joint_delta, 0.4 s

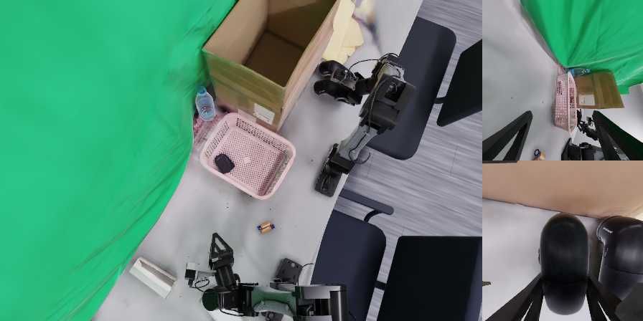R joints -91 101 59 -51 -36 -100, 97 -513 49, 59 3 -80, 11 -99 4, 56. L joints 26 68 11 24 68 -46, 265 191 118, 69 -69 -21, -1 -31 95, 91. Camera 171 189 1200, 12 -25 -96, -90 -44 0

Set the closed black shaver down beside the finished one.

R489504486478461486494 L500500500500500500501
